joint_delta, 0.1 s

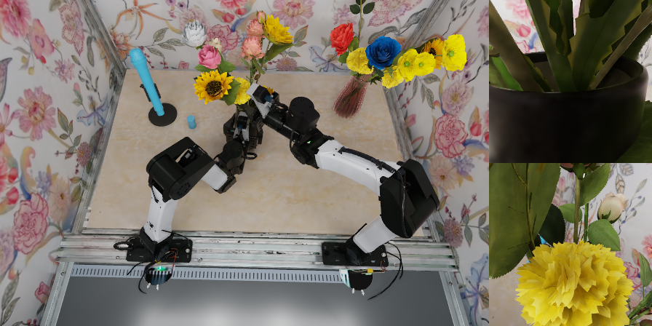R joints 41 92 61 34 -14 -17, 358 55 310, 58 81 4, 77 -56 30, 30. L joints -43 117 42 79 -31 3, 409 40 144, 98 -20 7, -20 -98 -1, 83. Camera -157 45 907, 46 0 -89, 2 -100 1

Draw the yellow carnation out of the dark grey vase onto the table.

R507514512499511486499 L500500500500500500459
